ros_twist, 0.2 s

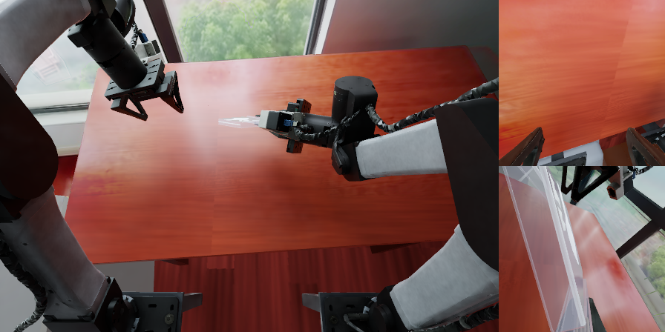R 364 -21 86, 37 89 -28, 83 -19 52, 11. L 370 178 112, -13 -28 -95, 2 -96 28, 80. Camera 53 -3 559, 40 1 -91, 0 -100 -1

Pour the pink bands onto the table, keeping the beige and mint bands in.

right_twist: {linear: {x: 0.111, y: -0.037, z: -0.004}, angular: {x: -0.13, y: -0.33, z: 0.14}}
right_gripper: {position: 0.007}
left_twist: {linear: {x: 0.000, y: 0.000, z: 0.000}, angular: {x: 0.00, y: 0.00, z: 0.00}}
left_gripper: {position: 0.080}
